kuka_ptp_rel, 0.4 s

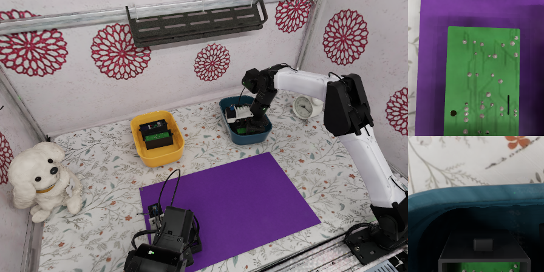R joints 13 141 126 -66 -17 -66, 483 -145 38, 6 30 -95, 98 -18 1, 57. L joints -34 42 21 -43 -14 -30, 164 246 32, 46 -1 -89, -2 -100 0, 48. Camera -80 239 651, 67 -25 -69, -36 -93 0

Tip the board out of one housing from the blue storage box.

R: PTP_REL {A1 0.04, A2 -0.07, A3 -0.02, A4 0.28, A5 -0.05, A6 0.00}
R: GRIP(0.0)
L: PTP_REL {A1 0.00, A2 0.00, A3 -0.05, A4 0.00, A5 0.00, A6 0.00}
L: GRIP(48.6)
